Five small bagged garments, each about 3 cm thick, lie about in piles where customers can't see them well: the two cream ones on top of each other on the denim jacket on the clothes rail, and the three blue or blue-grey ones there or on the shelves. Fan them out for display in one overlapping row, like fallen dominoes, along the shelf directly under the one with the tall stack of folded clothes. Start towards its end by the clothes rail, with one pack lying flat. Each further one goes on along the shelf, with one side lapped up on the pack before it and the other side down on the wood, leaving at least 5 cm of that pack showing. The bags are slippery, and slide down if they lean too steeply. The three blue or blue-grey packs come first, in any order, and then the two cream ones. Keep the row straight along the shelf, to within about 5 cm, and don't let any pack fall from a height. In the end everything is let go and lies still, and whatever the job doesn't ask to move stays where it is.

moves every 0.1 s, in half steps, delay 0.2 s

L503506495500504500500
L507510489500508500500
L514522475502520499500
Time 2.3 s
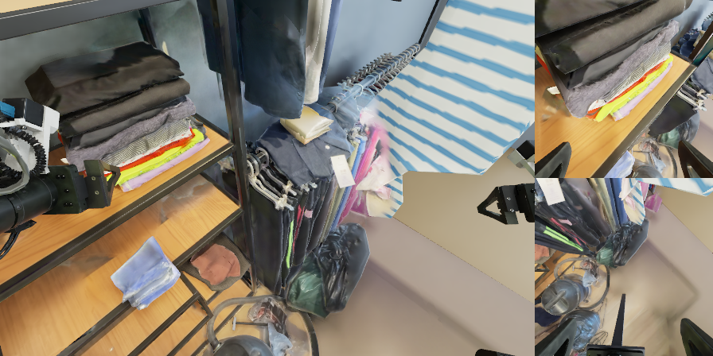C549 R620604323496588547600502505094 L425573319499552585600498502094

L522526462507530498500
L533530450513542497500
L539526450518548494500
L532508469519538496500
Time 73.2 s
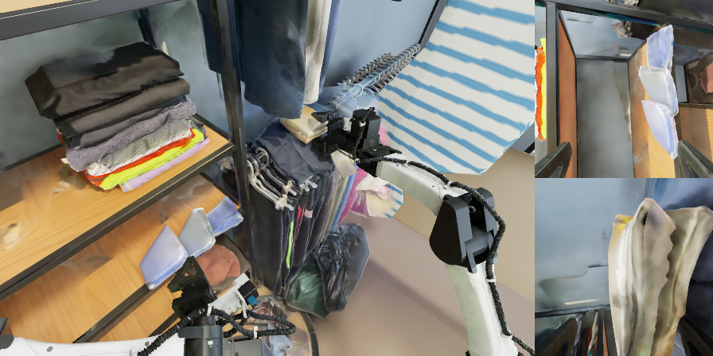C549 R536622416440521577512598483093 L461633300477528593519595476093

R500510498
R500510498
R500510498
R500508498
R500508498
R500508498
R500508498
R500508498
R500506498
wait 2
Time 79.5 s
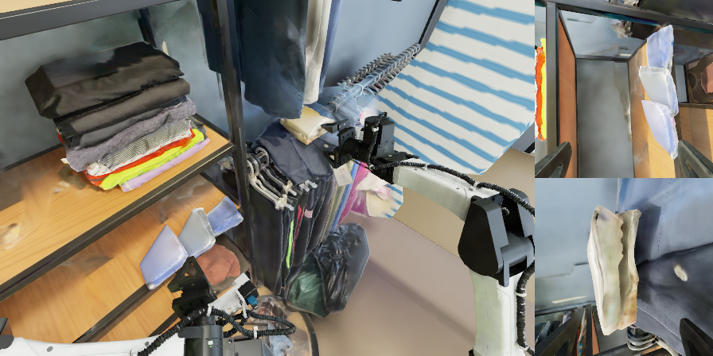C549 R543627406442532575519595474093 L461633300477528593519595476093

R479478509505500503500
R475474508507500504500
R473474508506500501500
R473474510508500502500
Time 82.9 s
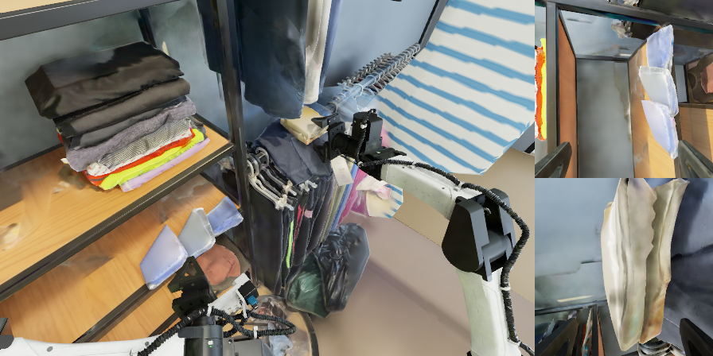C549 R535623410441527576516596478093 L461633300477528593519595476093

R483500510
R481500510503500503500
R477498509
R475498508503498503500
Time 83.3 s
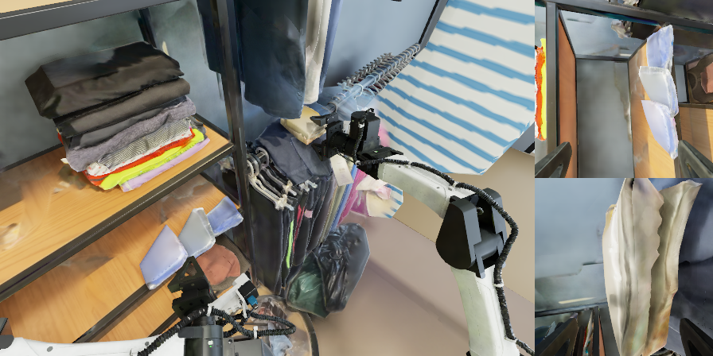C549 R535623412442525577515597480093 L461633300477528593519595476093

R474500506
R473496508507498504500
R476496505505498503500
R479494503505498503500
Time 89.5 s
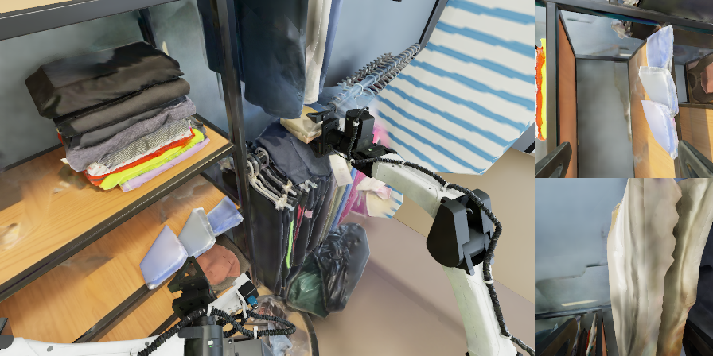C549 R532621414442523579513597481093 L461633300477528593519595476094

R501518502
R501512502
R501510502
R501510502
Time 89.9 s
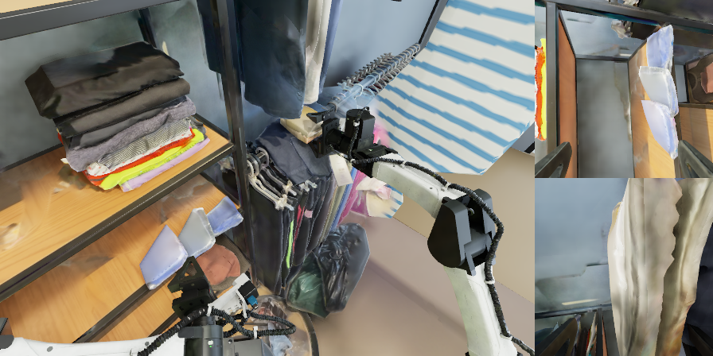C549 R532622414442523578513597481093 L461633300477528593519595476094

R501510502
R501510502
R501510502
R501510502
R501510502
R501508502
R501508502
R501508502
R501508502
R501508502
R501508502
R500508502
R502508499
R505510497
R508514494497500497500
R509508490
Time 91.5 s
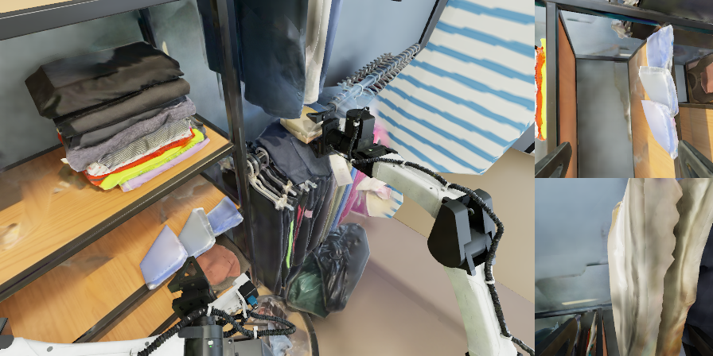C549 R532622414442524578514597481093 L461633300477528593519595476094

R512496486499500498500
R514496483
R514494487
R515492487499500498500
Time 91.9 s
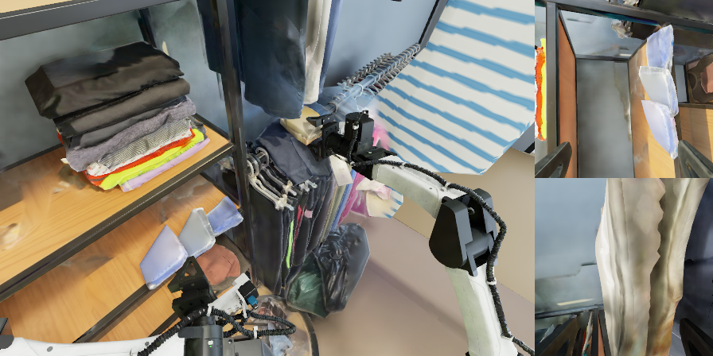C549 R532625412442526577514597479093 L461633300477528593519595476094

R517490488
R519488488499500496500
R519486490
R519484490
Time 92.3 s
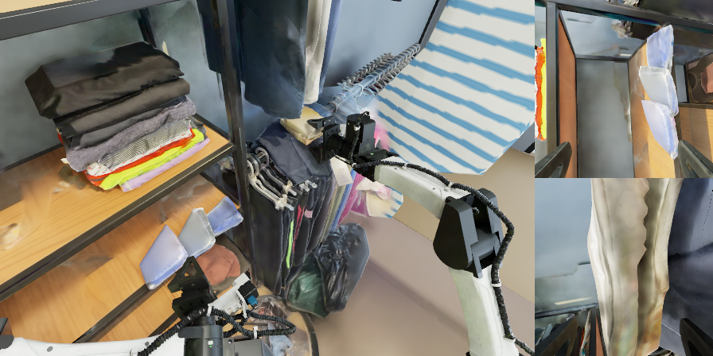C549 R533626411442528576515596477093 L461633300477528593519595476094

R516484492
R516482494
R513480497
R513480497
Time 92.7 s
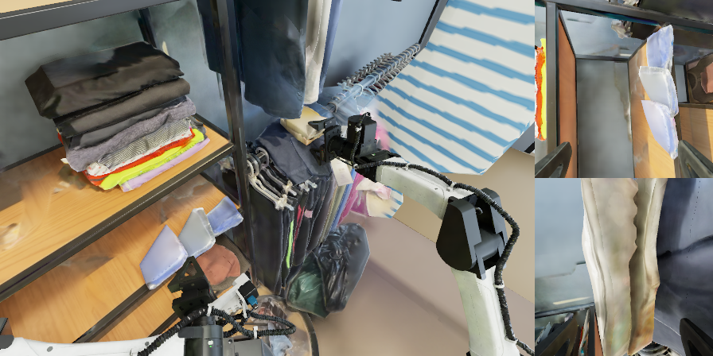C549 R533627410441529576516596476093 L461633300477528593519595476094

R513480497
R513480497
R513480497
R511482498
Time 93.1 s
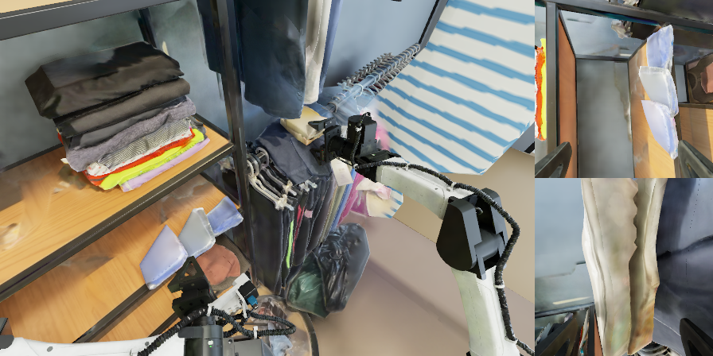C549 R534627410441529576516596476093 L461633300477528593519595476094

R510490500
R506500501
R499508498
R495510497
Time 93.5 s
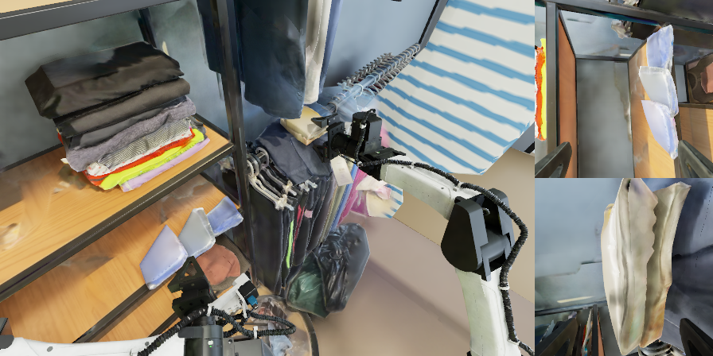C549 R536623410442527577516596478093 L461633300477528593519595476094

R495508497
R494502499
R496500499
hold
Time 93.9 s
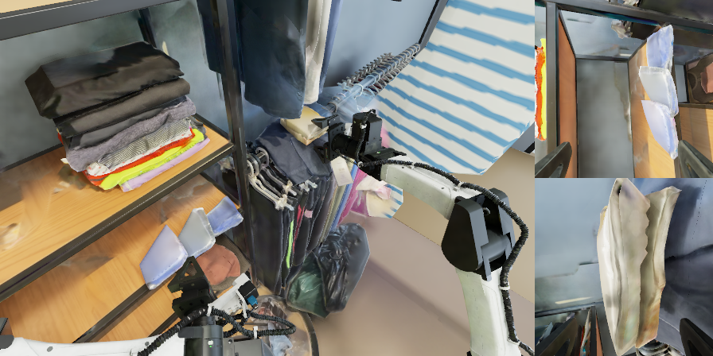C549 R536624409442528577517596477093 L461633300477528593519595476094

hold
R495498503
R493498504
R487498509501500502500
R485496513
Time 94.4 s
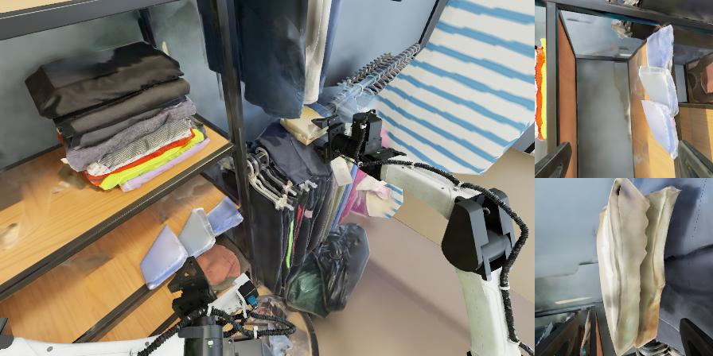C549 R536624409442529576517596477093 L461633300477528593519595476094

R482496514
R477502517503500503500
R475520519
R475534519498500501500
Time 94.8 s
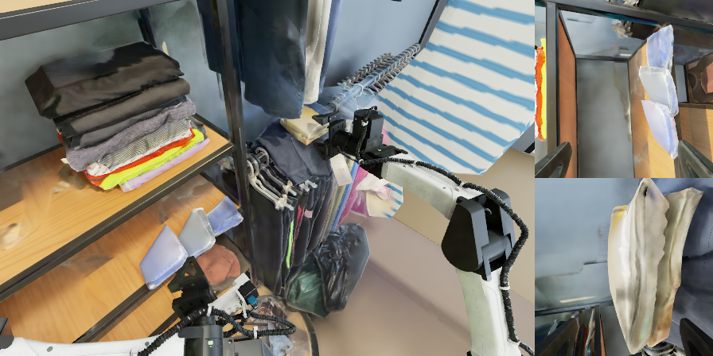C549 R536620410442526577516597480093 L461633300477528593519595476094

R475544519
R477552519
R479552518494502501500
R482550516494502501500
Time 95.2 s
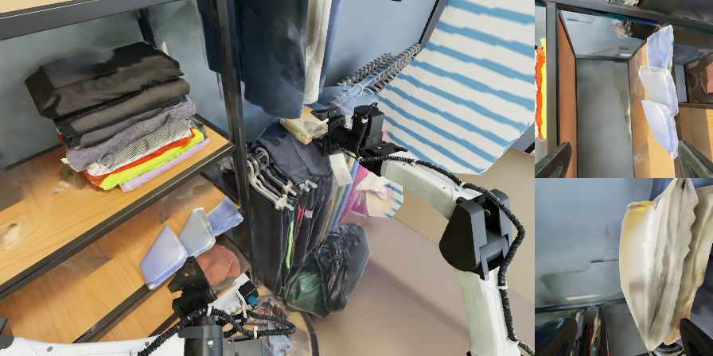C549 R534617411441523577515597482093 L461633300477528593519595476094

R484550515494502501500
R486550515494502501500
R486550515494502501500
R486550515494502501500
R486544515494502501500
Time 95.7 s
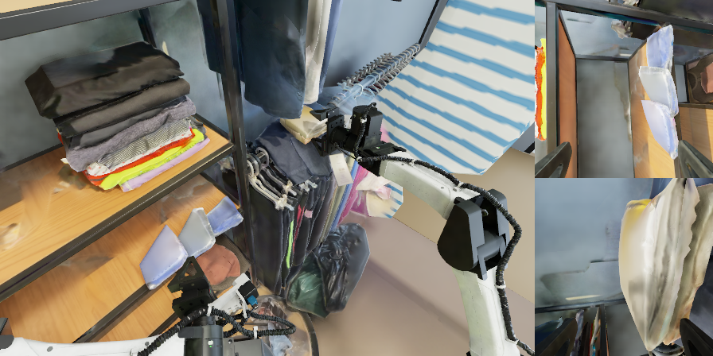C549 R534618411441523577515597482093 L461633300477528593519595476094

R491528510
R499504506
R500500500500500500500
hold
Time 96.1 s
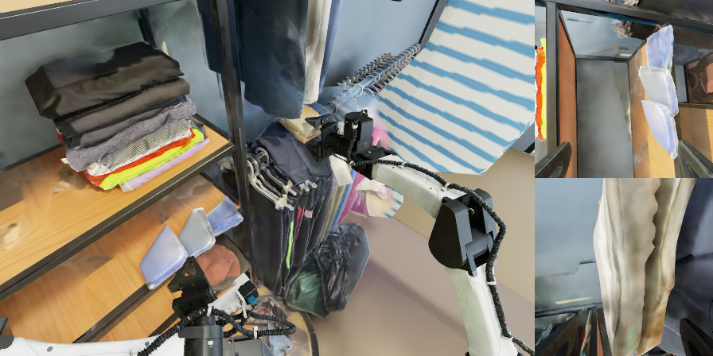C549 R531625412441526576515596478093 L461633300477528593519595476094

hold
hold
R497500497
R491500496
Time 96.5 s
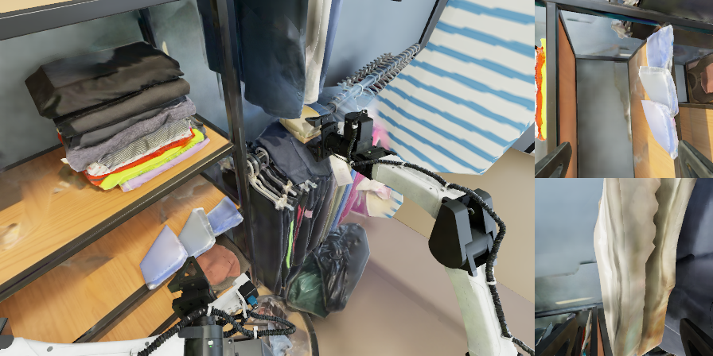C549 R531625412441526576515596478093 L461633300477528593519595476094

R485500492500498500500
R482500489
R482500489
R478500488500494500500
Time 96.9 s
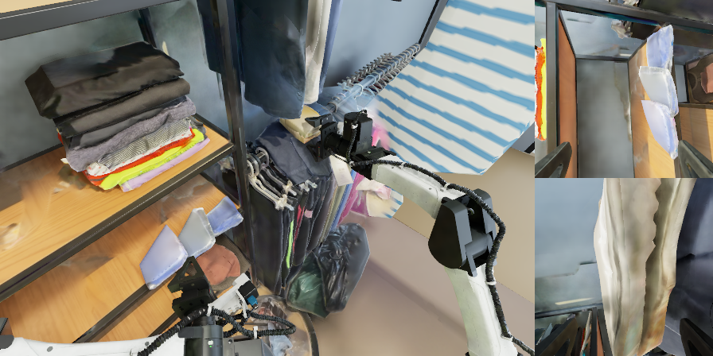C549 R531625412442526577515596478093 L461633300477528593519595476094

R475498486500492500500
R477500486500492500500
R477500486500492502500
R477500486500492500500
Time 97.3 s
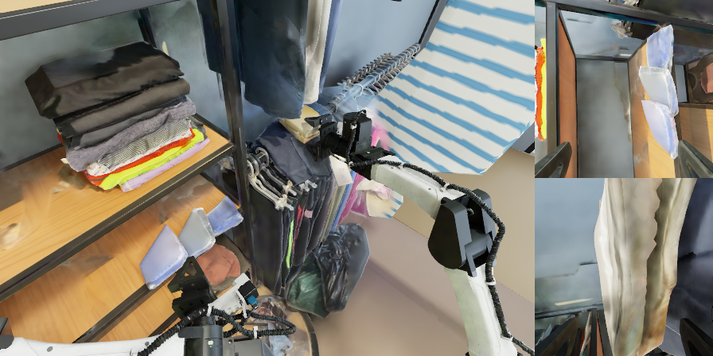C549 R531625412443526577515596479093 L461633300477528593519595476094

R479500487500492500500
R479500487500492500500
R479502487500492500500
R479500487500492500500
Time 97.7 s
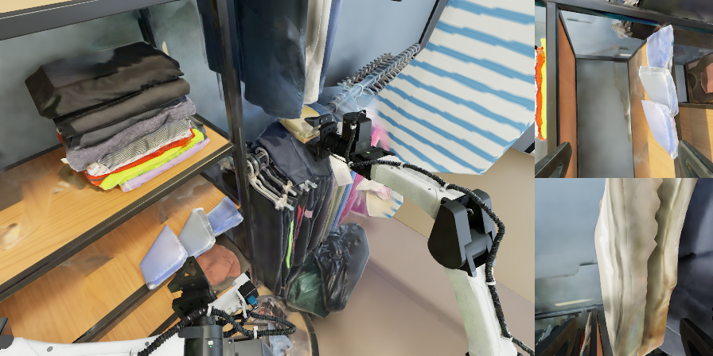C549 R531625412443526578515596479093 L461633300477528593519595476094

R479500487500492500500
R480500489500494500500
R500500500500500500500
R500500500
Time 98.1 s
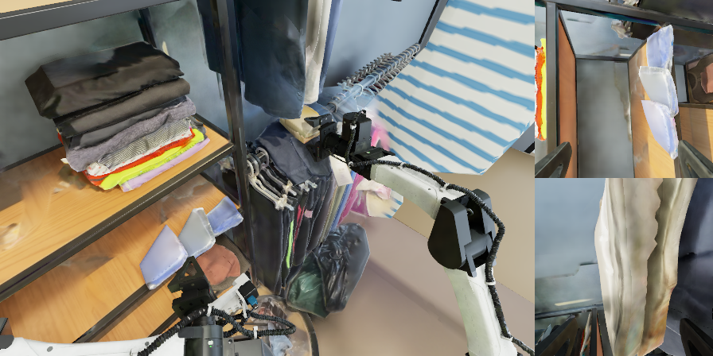C549 R530625412443526578516596479093 L461633300477528593519595476094

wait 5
R509500504
R517500508500502500500
R515500508
R520500511
R526500512500504500500
R531500516
R531500516
R536500519500506500500
R542500521500508500500
R542500521500508500500
R542500521500508500490
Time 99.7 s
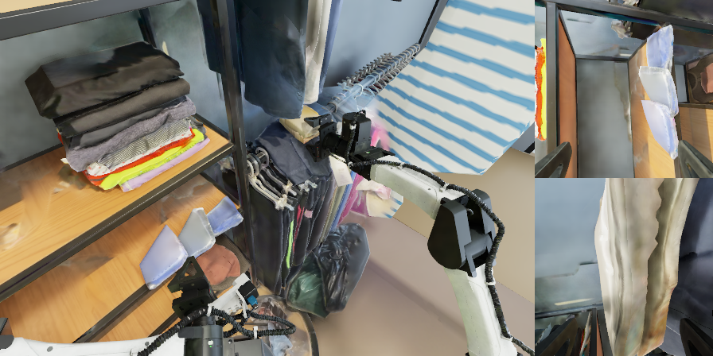C549 R530625412443526577516596479093 L461633300477528593519595476094

R542500521500508500490
R540500520500508500494
R533500516500506500500
R531500516500506500500
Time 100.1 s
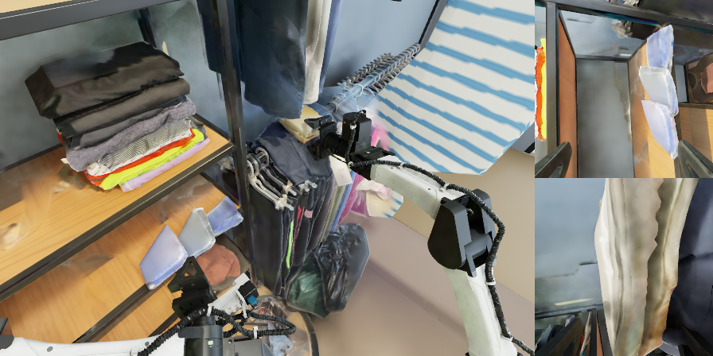C549 R531625412443526577516596479084 L461633300477528593519595476094

R522500512
R509500504
hold
R494500499
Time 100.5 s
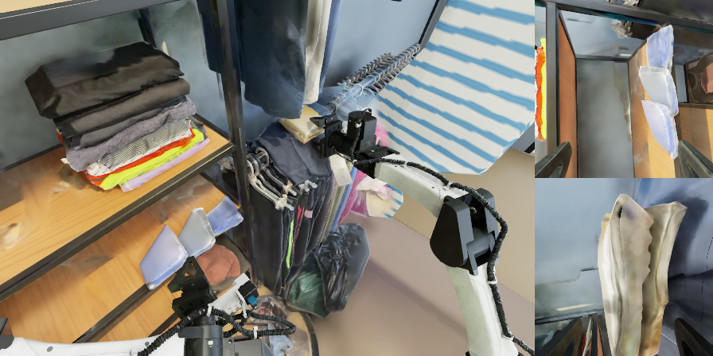C549 R535625414445526579515596478084 L461633300477528593519595476094

R494500499
R498500500
hold
R496500499500500500495
R493500496500500500495
R487500495
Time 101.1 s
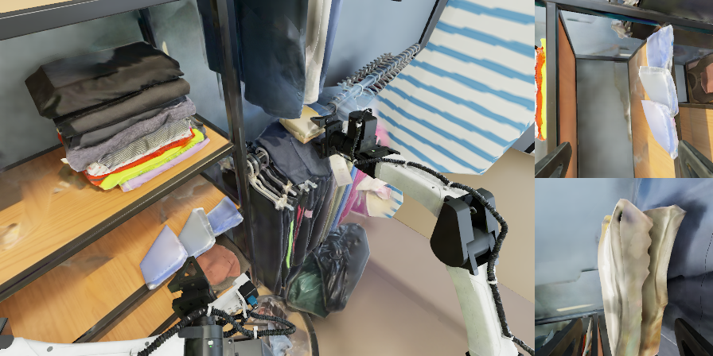C549 R535625415445526579515596478083 L461633300477528593519595476094

R482500491500498500500
R478500488
R474500488500496500500
R472500487
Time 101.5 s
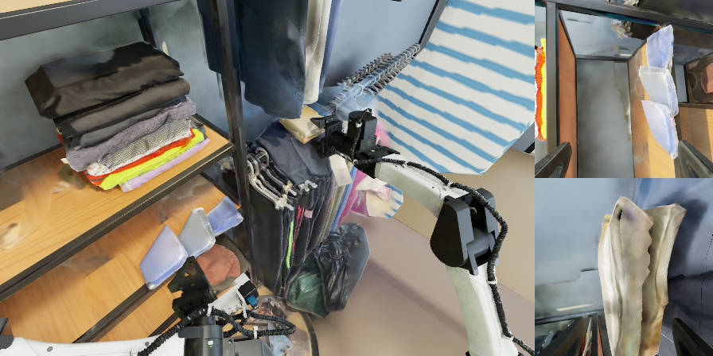C549 R535625414444526579515596478079 L461633300477528593519595476094

R474500488500496500500
R474500488
R474500488500496500500
R476500488
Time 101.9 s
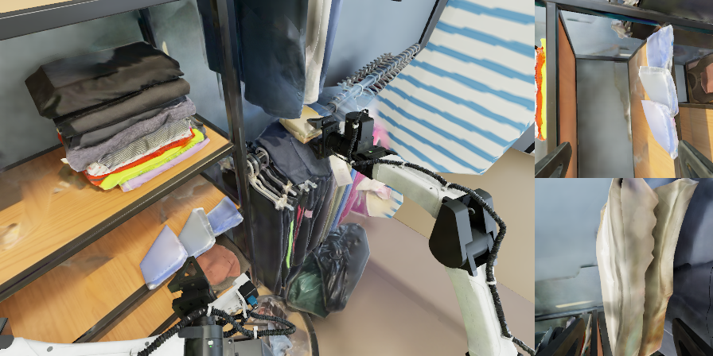C549 R532625413443526578515596478079 L461633300477528593519595476094

R475500486500496500500
R475500486
R475500486500496500500
R471500485
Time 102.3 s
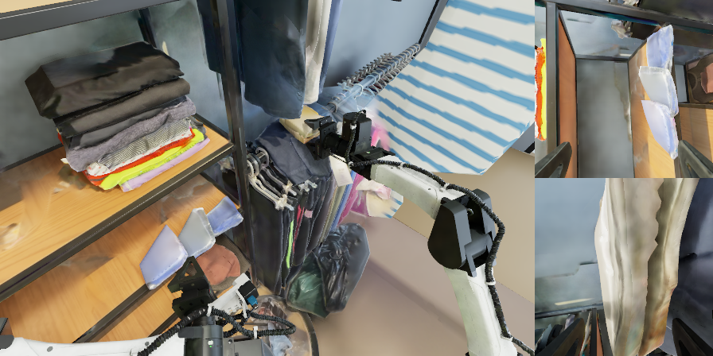C549 R530625412442526577516596479079 L461633300477528593519595476094

R467500482500494500500
R469500482500494500500
R471500483500494500500
R469500482500494500500
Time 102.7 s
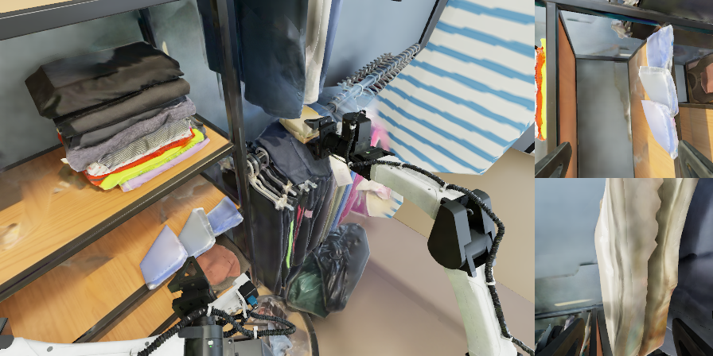C549 R530625412443526578516596479079 L461633300477528593519595476094

R471500483500494500500
R469500482500494500500
R469500482500494500500
R471500483500492500500
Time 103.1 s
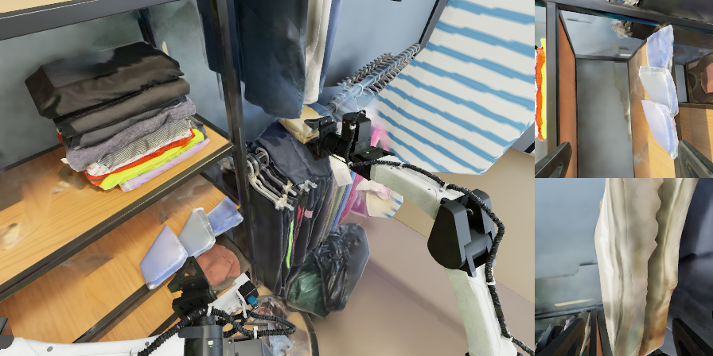C549 R530625412443526578516596479079 L461633300477528593519595476094

R500500500500500500500
R500500500
hold
hold
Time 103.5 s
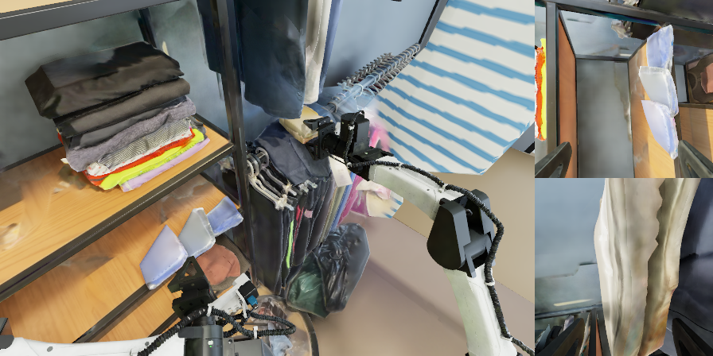C549 R529625412444527578516596479079 L461633300477528593519595476094

hold
hold
hold
hold
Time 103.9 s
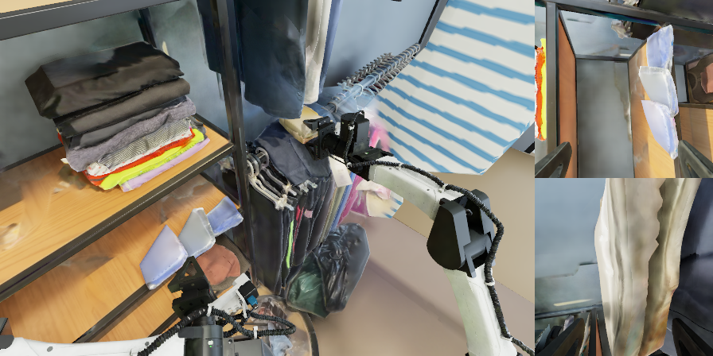C549 R529625412443527578516596479079 L461633300477528593519595476094

hold
R507500504
R513500507500502500500
R517500508
R520500511
R526500512500504500500
R529500515
R529500515500506500506
R529500515500506500506
R529500515
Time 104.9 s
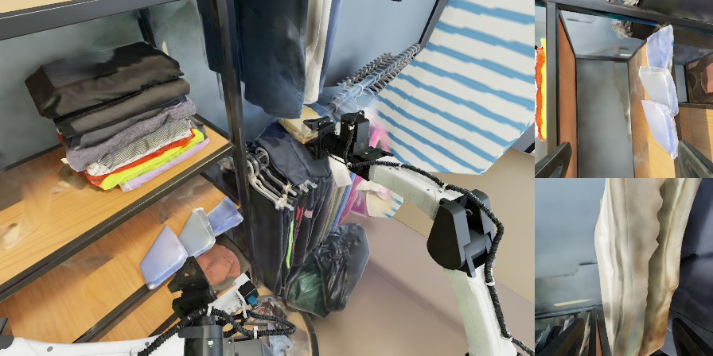C549 R529625412444527578516596479080 L461633300477528593519595476094

R529500515
R529500515
R526500512
R522500512
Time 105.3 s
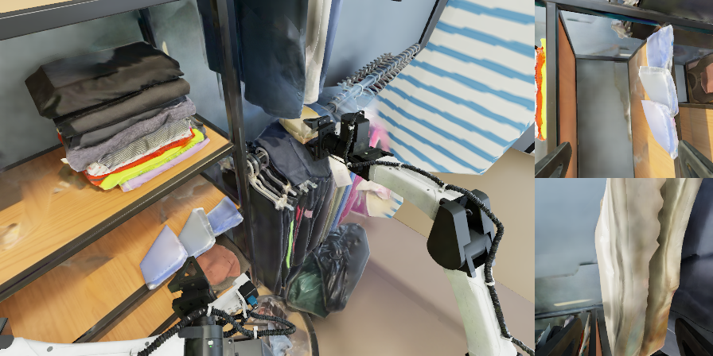C549 R529625412444526578516596479085 L461633300477528593519595476094

R520500509
R515500508
R505500503
hold
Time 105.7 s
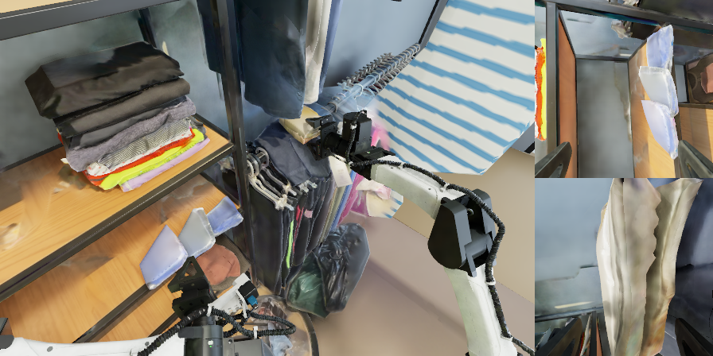C549 R532625413445526579515596479085 L461633300477528593519595476094

hold
hold
hold
hold
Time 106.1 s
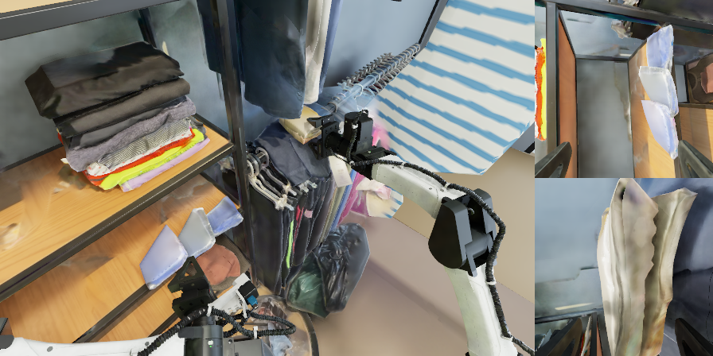C549 R533625413445526579515596478085 L461633300477528593519595476094

hold
R505500503500500500495
R511500505500502500495
R515500508
R515500508
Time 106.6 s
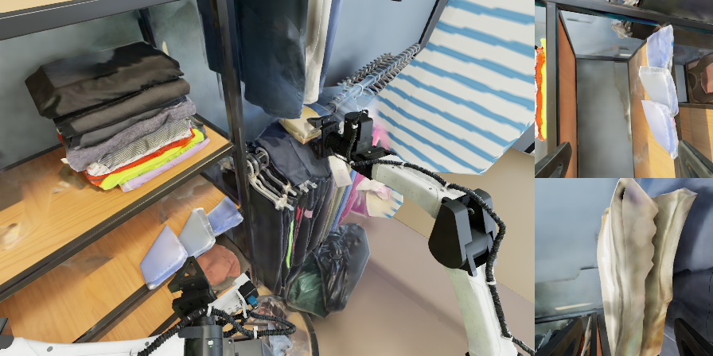C549 R533625413445526579515596478082 L461633300477528593519595476094

R520500509500504500500
R522500512
R522500512
R522500510500504500500
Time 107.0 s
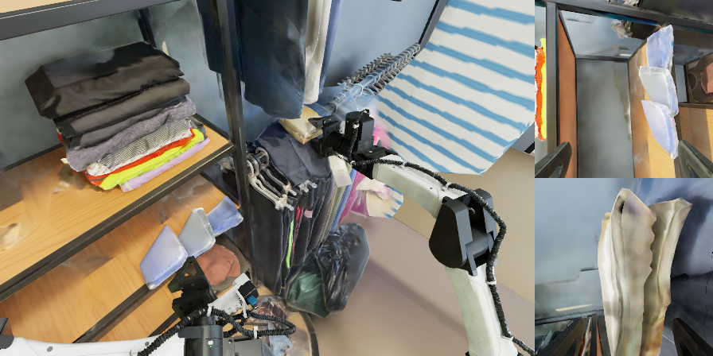C549 R534625414446526580515596478080 L461633300477528593519595476094

R520500511
R516500512
R510500511
R505500512502502500500
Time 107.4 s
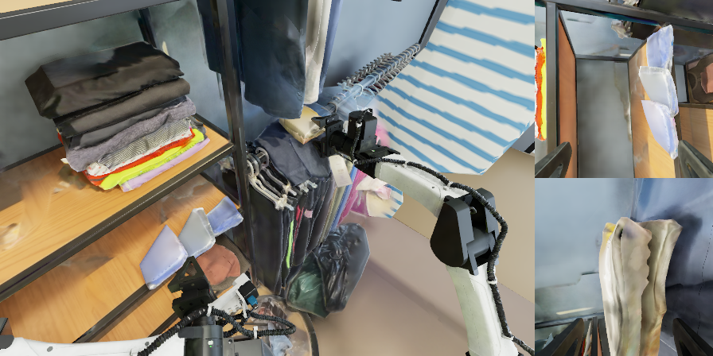C549 R537625415447526581515596478080 L461633300477528593519595476094

R504504509
R504506509
R504502509
R504500507
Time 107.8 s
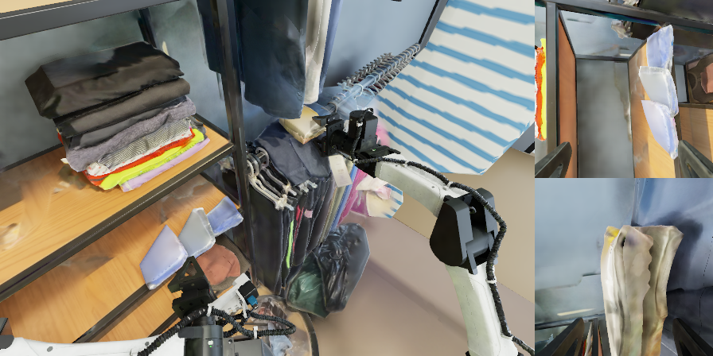C549 R537625416447526581515597478080 L461633300477528593519595476094

R505500505
R505500505
R505500505
R505500505
R503502503
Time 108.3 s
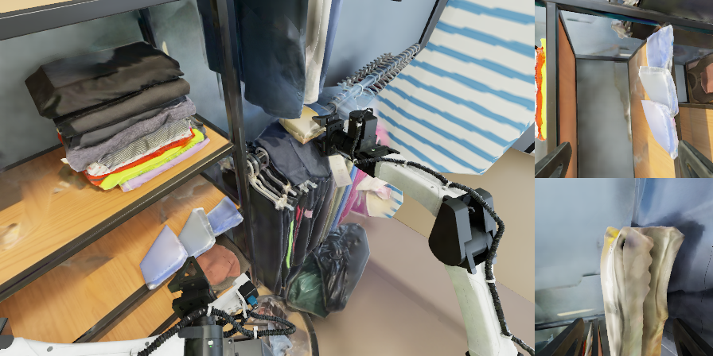C549 R537625417447526581514597479080 L461633300477528593519595476094

hold
hold
hold
hold
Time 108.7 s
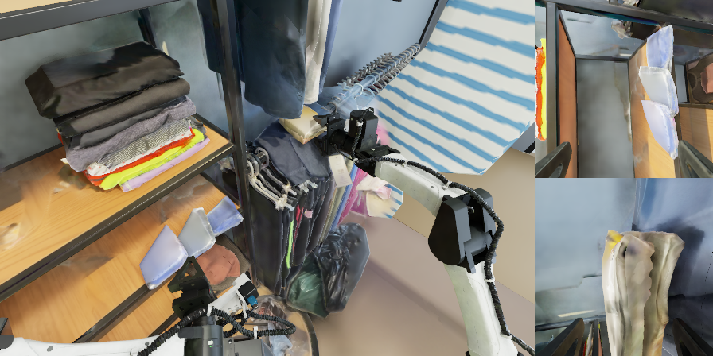C549 R538625417448525581514597479080 L461633300477528593519595476094

R496502499
R495502497
R489502495500498500500
R483502492
R483502492
R482502491500496500500
R476502488
R474502488
R469502484500494500500
R465502483500492500500
R467502484500492500500
R467502484500494500500
R467500484500494500500
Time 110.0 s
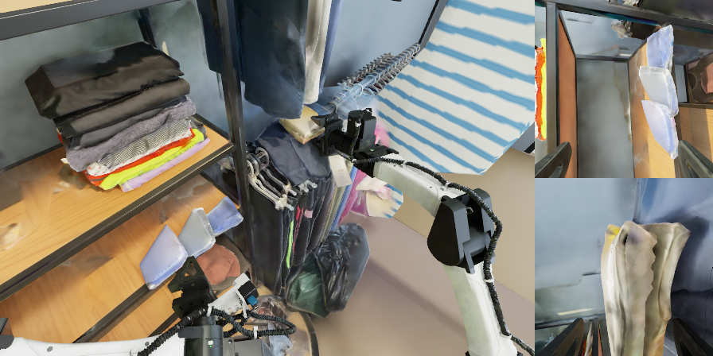C549 R536625416447525581514597479080 L461633300477528593519595476094

R467500484500494500500
R464500481500494500500
R460500480500492500500
R462500480500492500500
R462500480500492500500
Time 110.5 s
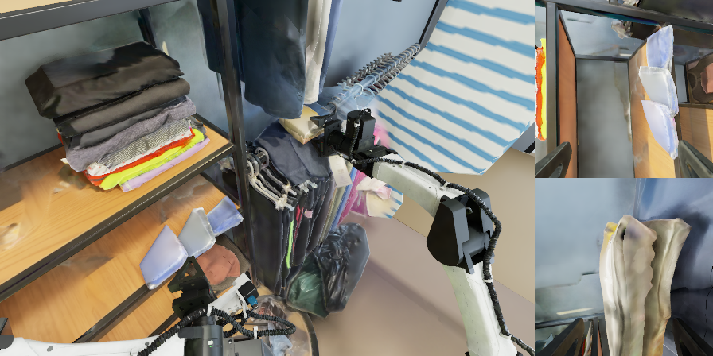C549 R535625416447525581515597479080 L461633300477528593519595476094

R462498480500492500500
R462498480500492500500
R462500480500492500500
R462498480500492500500
R500500500500500500500
R500500500
